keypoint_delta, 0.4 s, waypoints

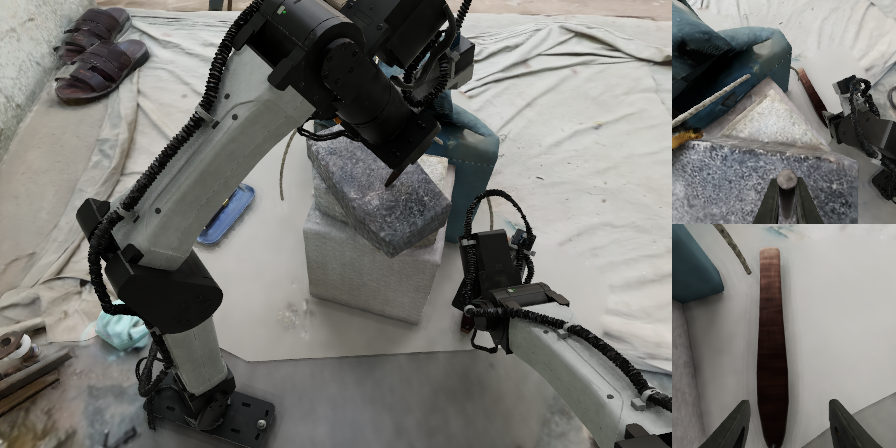R 252 701 340, 30 82 49, 86 -1 -52, 55. L 90 413 399, 46 83 32, 58 -1 -81, 12. Camera 782, 0 82 57, 100 1 0

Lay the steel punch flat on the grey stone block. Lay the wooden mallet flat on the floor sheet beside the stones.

R500500500496501502504500497 L509519506477515492482514484
